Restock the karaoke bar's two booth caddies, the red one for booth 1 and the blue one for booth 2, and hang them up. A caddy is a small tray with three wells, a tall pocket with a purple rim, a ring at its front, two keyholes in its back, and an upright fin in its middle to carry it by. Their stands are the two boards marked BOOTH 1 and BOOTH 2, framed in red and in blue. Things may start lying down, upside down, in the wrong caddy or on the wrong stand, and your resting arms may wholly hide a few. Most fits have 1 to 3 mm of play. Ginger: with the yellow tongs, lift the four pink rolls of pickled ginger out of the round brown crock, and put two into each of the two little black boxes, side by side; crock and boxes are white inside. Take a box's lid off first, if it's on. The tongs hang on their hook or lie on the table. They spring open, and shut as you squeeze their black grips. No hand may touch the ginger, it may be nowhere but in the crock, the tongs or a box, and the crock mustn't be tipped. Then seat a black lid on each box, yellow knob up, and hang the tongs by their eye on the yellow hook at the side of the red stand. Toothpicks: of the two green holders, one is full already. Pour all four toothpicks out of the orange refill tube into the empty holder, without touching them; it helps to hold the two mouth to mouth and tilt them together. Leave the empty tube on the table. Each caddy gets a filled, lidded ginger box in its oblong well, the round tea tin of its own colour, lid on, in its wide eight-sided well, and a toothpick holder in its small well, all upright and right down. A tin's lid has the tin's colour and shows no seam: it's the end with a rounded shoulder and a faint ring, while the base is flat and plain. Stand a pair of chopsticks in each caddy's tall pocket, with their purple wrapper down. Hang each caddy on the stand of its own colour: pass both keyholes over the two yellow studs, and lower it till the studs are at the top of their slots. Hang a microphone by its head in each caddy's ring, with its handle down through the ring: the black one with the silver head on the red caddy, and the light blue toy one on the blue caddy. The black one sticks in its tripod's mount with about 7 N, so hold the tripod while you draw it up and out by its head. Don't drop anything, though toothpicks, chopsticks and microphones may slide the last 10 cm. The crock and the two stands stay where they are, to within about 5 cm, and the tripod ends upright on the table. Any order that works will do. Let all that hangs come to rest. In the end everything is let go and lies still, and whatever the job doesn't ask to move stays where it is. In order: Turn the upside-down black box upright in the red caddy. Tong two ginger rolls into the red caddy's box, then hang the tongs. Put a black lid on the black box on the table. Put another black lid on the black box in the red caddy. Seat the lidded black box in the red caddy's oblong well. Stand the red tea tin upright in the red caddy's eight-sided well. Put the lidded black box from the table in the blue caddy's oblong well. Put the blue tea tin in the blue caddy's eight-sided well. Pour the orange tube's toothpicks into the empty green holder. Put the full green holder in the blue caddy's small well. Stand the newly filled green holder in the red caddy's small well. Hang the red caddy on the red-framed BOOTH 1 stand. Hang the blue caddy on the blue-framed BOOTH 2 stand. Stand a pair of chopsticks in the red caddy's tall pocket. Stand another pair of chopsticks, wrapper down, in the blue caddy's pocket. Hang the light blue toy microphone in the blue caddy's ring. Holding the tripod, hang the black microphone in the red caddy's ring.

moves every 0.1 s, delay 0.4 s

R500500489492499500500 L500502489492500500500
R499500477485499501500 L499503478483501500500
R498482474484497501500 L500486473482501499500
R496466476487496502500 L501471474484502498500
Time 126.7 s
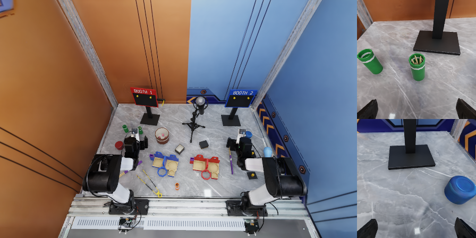C551 R595712375517547586598496482094 L433709380490542590599508507094

R495462469486494503500 L500469464482502497500
R495468457483493503500 L499476452479503496500
R496474448481492503500 L498481445478503495500
R496475447481492504500 L498481444478503495500
R496476451483492504500 L499482449480503496500
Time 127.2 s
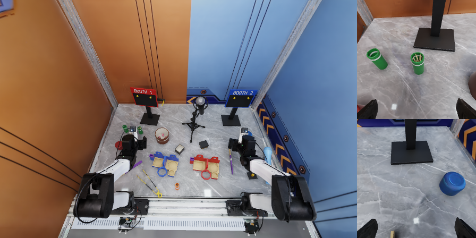C551 R594703369516555582599495484094 L433700374492550586600509504094

R495477456486492503500 L500482454483504496500
R495482462488493503500 L500486460485504497500
R495484466489493503500 L500488464487503497500
R496485472491494502500 L502489470489503498500
R495484476493495502500 L502488474491503498500
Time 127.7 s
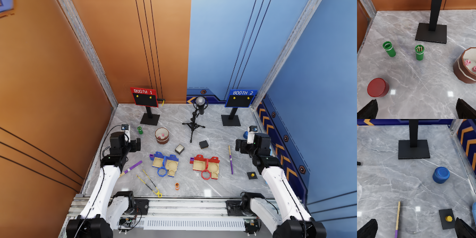C551 R595686354509565576600497491094 L431684359496562578600504502094

R495485480495495502500 L501489478493502498500
R496486483496496502500 L500489481494502499500
R497487486497497502500 L500490484495502499500
R497487487498497501500 L501489486497502499500
R498486490499497501500 L500490489
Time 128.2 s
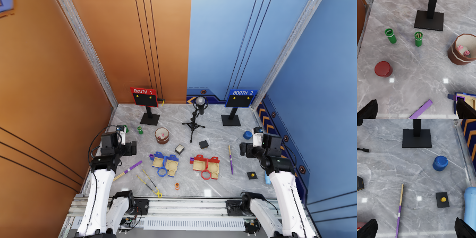C551 R595679344504572569600499495094 L430677348499571570600502500094

R498485492 L500490492
R498488495 L500491495
R497491497 L501492497
R498493498 L501494497
R498493499 L501494498
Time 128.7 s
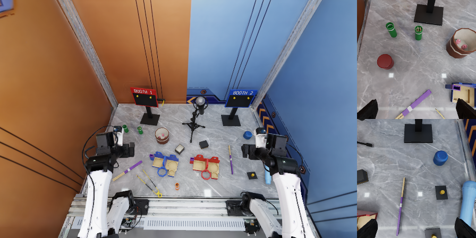C551 R595676340503575566600500497094 L429674344500575566600500500094

R498492500 L501494498
R498492500 L501494499
R498493500 L500495499
R499496500 L500497499
R499498500 L500498500
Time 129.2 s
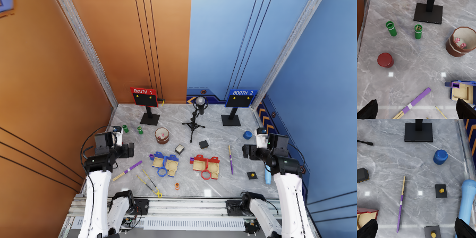C551 R595675339502576565600500497094 L429674343501575566600500499094

hold
hold
hold
hold
L514501506500503500500
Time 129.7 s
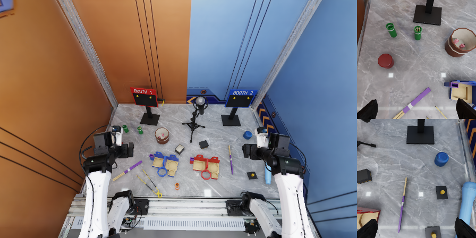C551 R594673339500575566600500499094 L429672343501575567600500499094

L528501512501506500500
L526501512501505501500
L524501514502504501468
L524504516501504501468
L533505518501508500483
L528504516501506500500
L527504517502506500500
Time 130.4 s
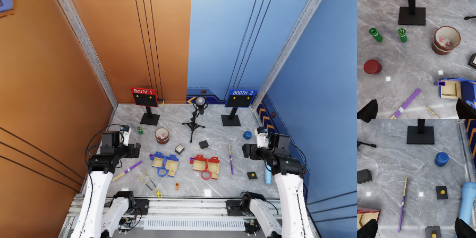C551 R594673339500575567600501499094 L439672344509574566599500487086

L530505517502507500500
L537505518502510500500
L529503516502507500500
L529504516503507500500
L532503517503507500500
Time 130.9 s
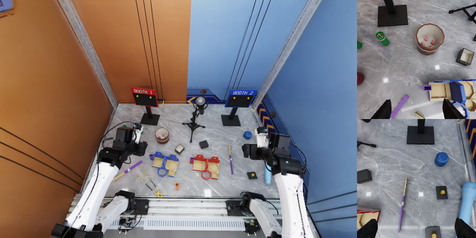C551 R594673339500575567600501499094 L452676348517577561596500473062

L540505518502510500500
L531504516502507500500
L530505516503507499500
L533505515503508499500
L541508516502511500500
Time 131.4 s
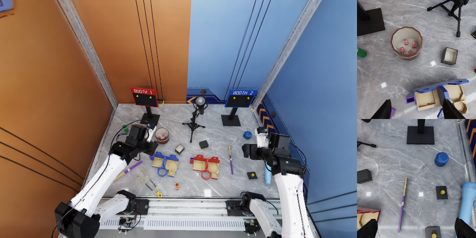C551 R594673339500575567600501499094 L466680351527579556590500457062

L533506514502508500500
L532507513502508500500
L535507513502509500500
L543511514501512500500
L533509511501509500500
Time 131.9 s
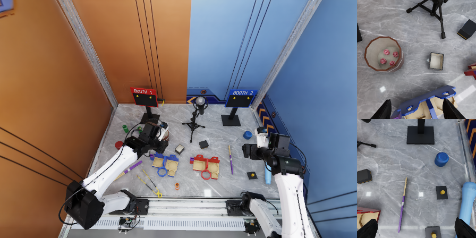C551 R594673339500575567600501499094 L479685355533580550584500446062

L532510511501509500500
L534510511501510500500
L543514513501513500500
L533513509500510500500
L532514508500510501500
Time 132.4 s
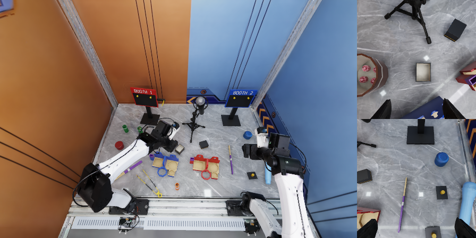C551 R594673339500575567600501499094 L492689358537582544576500436062

L534513509500510501500
L542517511500513501500
L531516507500510501500
L530518506500510501500
L532518507500511501500
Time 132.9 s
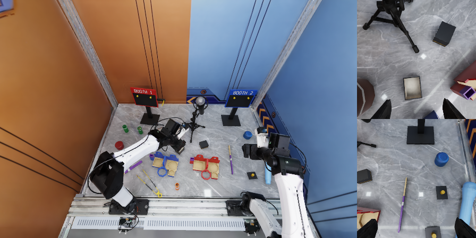C551 R594673339500575567600501499094 L504694361541583538567500426062

L538519509500512501500
L540524508499513502500
L538526507498513502500
L528520504498510502500
L523521502498510503500
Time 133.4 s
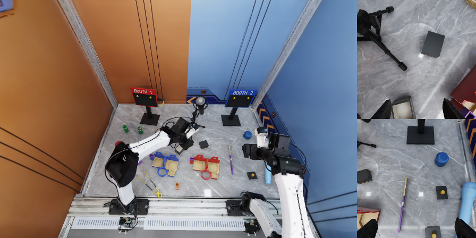C551 R594673339500575567600501499094 L517699365544584531557501418062

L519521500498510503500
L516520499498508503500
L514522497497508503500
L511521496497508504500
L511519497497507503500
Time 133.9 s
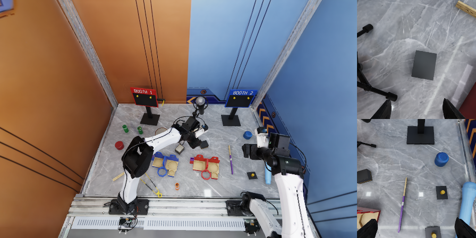C551 R594673339500575567600501499094 L530705369547584525545501411062

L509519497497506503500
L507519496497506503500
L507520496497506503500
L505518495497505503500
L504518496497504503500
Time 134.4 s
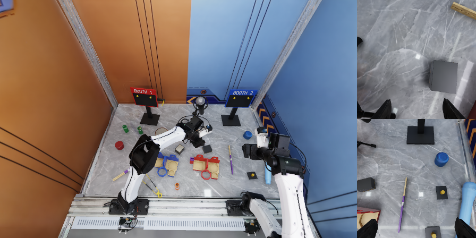C551 R594673339500575567600500499094 L536708370549585521537502407062

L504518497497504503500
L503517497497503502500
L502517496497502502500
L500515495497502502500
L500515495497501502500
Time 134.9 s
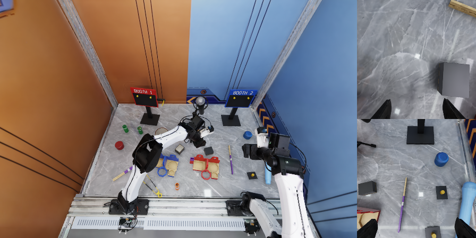C551 R594673339501575567600500499094 L538711371549585519532502405061

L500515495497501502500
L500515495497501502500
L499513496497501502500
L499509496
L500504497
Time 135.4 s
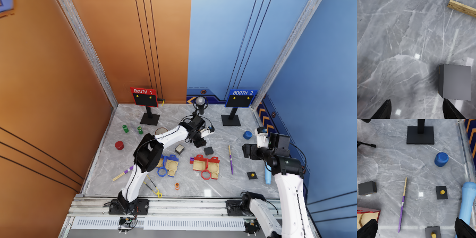C551 R594673339501575567600500499094 L539711371549585518531502405061

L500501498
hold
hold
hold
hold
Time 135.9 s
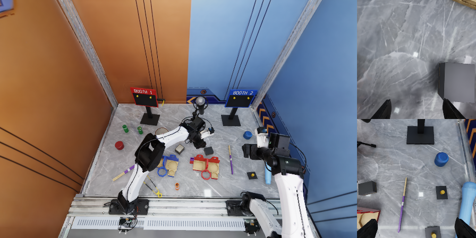C551 R594673339501575567600500499094 L539715371548586516530501405061

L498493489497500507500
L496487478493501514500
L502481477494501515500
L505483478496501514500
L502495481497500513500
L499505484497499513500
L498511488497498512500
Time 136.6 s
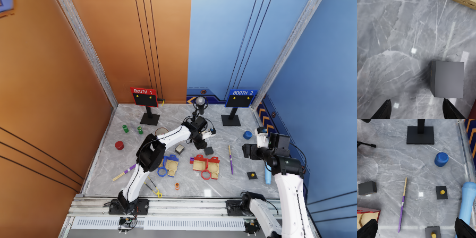C551 R594673339501575567600500499094 L540712367544589512528499404061

L499510492498498510500
L499509495499498508500
L499507497500498507500
L498505499501498505500
L498505501501498505500
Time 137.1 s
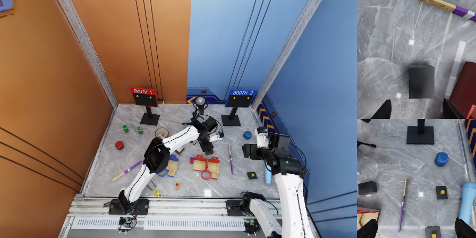C551 R594673339501575567600500499094 L546709360534594507523499403061

L497506501501498505500
L498505503501498504500
L498506502501498503500
L500506503501498503500
L500503503502498502500
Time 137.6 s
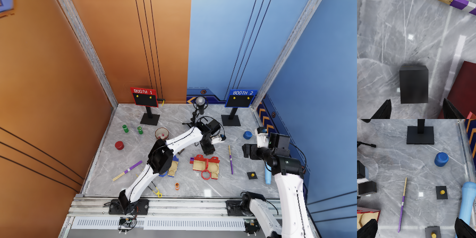C551 R594673339501575567600500499094 L547712358528596505521499402061

L500503503502498502500
L498501503501498502500
L498501503501498502500
L498500504501498502500
L498500503501498502500
